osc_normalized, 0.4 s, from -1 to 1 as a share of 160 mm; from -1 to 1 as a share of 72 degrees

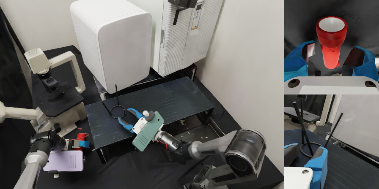R 367 -89 175, 91 41 -6, 40 -85 33, 44. L 400 150 22, 35 -14 -93, 35 94 -1, 66. Camera -121 37 839, 63 -27 -73, -39 -92 0

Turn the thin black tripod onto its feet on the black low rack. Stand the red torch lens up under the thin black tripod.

[0.002, 0.001, 0.001, 0.005, -0.003, 0.000, 1.00, 0.000, 0.001, 0.001, 0.001, -0.003, 0.005, 1.00]
